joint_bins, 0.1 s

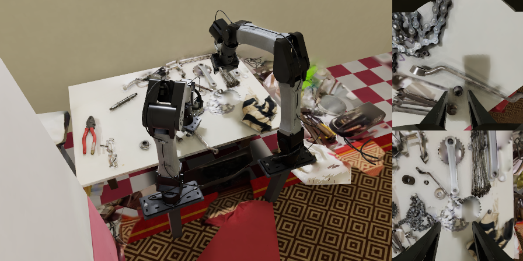R joints 16 108 97 -59 7 19, 426 -135 148, 36 -3 -93, -9 -100 0, 56. L joints -29 92 50 -38 3 21, 252 80 23, 13 -14 -98, -76 -65 -1, 37. Camera -441 303 856, 62 -23 -75, -35 -94 0

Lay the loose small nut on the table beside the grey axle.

128 128 128 128 128 128 155 128 128 128 128 128 128 100
